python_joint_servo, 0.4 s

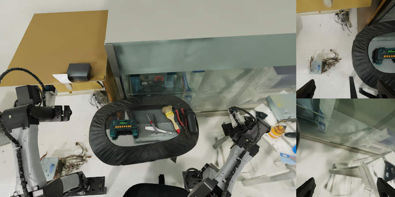R joints -48 52 42 -33 -25 -54, 235 -469 184, 75 -21 -62, 9 -90 42, 93. L joints 12 76 99 -84 5 12, 272 350 308, 48 1 -87, -2 -100 -2, 93. Camera -87 -35 978, 52 -1 -85, -6 -100 -2
right.servo_j([-0.844, 0.913, 0.739, -0.584, -0.432, -0.947])
right.gripper.move(0.093)
left.servo_j([0.204, 1.328, 1.727, -1.472, 0.092, 0.206])
left.gripper.move(0.093)

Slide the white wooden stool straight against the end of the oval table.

right.servo_j([-1.048, 0.920, 0.468, -0.028, -0.640, -1.247])
